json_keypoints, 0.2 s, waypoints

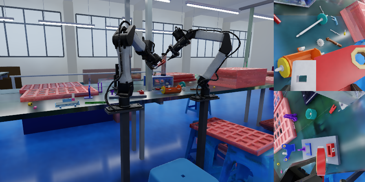R 245 -141 302, 61 43 -66, -29 -66 -70, 41. L 261 -71 244, 42 -81 -42, -40 -58 71, 64. Camera -882 649 288, 89 -42 -18, -43 -90 0
{"right": {"points": [172.1, -192.8, 381.6, 254.1, -120.9, 323.1, 236.5, -160.8, 280.9]}, "left": {"points": [210.4, 26.0, 294.4, 243.7, -94.8, 273.5, 277.5, -46.5, 214.4]}}

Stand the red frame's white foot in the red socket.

{"right": {"points": [186.7, -184.9, 369.4, 270.6, -113.2, 313.5, 253.9, -151.8, 271.0]}, "left": {"points": [210.8, 26.5, 292.2, 252.2, -82.5, 256.3, 269.7, -56.9, 225.4]}}
